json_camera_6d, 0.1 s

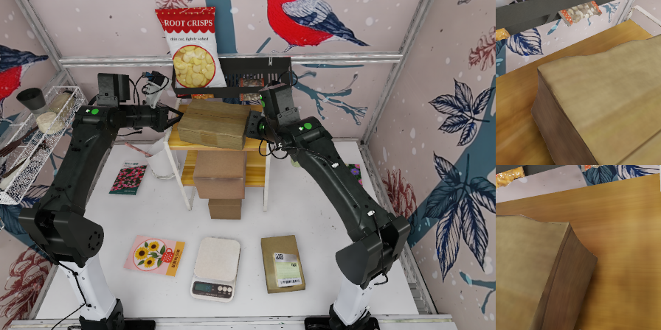R 19 -113 751, -34 -24 91, 91 15 38, 0. L -194 -142 775, 72 -14 68, 68 35 -65, 0. Camera 876, -1 -65 -76
{"right": {"position": [0.019, -0.113, 0.751], "rotation": [0.227, -0.960, -0.164, 0.913, 0.151, 0.378], "gripper": 0.000}, "left": {"position": [-0.194, -0.142, 0.775], "rotation": [0.147, -0.926, -0.348, 0.678, 0.350, -0.647], "gripper": 0.000}}

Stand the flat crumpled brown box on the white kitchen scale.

{"right": {"position": [0.000, -0.117, 0.749], "rotation": [0.222, -0.961, -0.167, 0.910, 0.142, 0.389], "gripper": 0.000}, "left": {"position": [-0.178, -0.141, 0.773], "rotation": [0.159, -0.917, -0.367, 0.668, 0.373, -0.644], "gripper": 0.000}}
